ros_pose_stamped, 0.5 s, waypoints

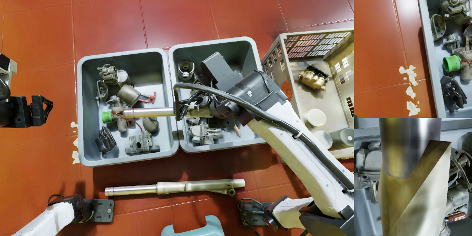R 290 -99 200, 22 10 -97, 97 4 22, 36. L 267 352 296, 48 -1 -88, -1 -100 1, 91. Camera 102 -10 784, 27 2 -96, 2 -100 -1
right_pose: {position: {x: 0.2899, y: -0.0991, z: 0.2001}, orientation: {x: 0.683, y: 0.721, z: 0.110, w: 0.045}}
right_gripper: {position: 0.0357}
left_pose: {position: {x: 0.2675, y: 0.3523, z: 0.2959}, orientation: {x: 0.969, y: -0.003, z: 0.249, w: 0.004}}
left_gripper: {position: 0.0913}

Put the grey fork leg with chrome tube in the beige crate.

right_pose: {position: {x: 0.2942, y: -0.1008, z: 0.2431}, orientation: {x: 0.678, y: 0.710, z: 0.178, w: 0.066}}
right_gripper: {position: 0.0000}
left_pose: {position: {x: 0.2667, y: 0.3524, z: 0.2955}, orientation: {x: 0.969, y: -0.003, z: 0.249, w: 0.004}}
